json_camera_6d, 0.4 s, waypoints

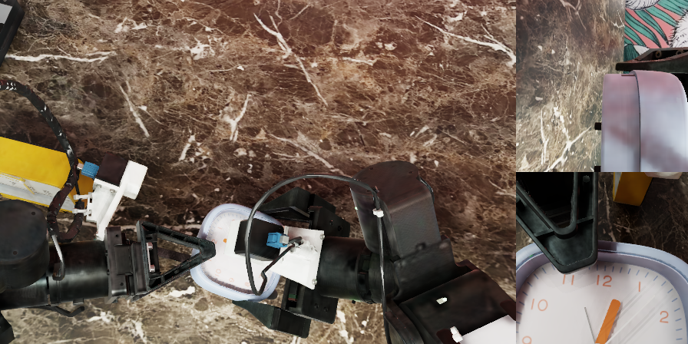R -4 90 638, -80 0 60, 20 -94 27, 93. L -69 90 635, 94 -6 32, 30 -27 -92, 87. Camera 754, 0 -31 -95
{"right": {"position": [-0.004, 0.090, 0.638], "rotation": [-0.560, -0.339, -0.756, 0.205, -0.941, 0.270], "gripper": 0.093}, "left": {"position": [-0.069, 0.090, 0.635], "rotation": [-0.146, -0.960, 0.237, 0.297, -0.271, -0.916], "gripper": 0.087}}

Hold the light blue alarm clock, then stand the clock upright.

{"right": {"position": [-0.004, 0.090, 0.638], "rotation": [-0.560, -0.339, -0.756, 0.205, -0.941, 0.270], "gripper": 0.068}, "left": {"position": [-0.050, 0.074, 0.624], "rotation": [-0.164, -0.965, 0.204, 0.259, -0.241, -0.935], "gripper": 0.088}}
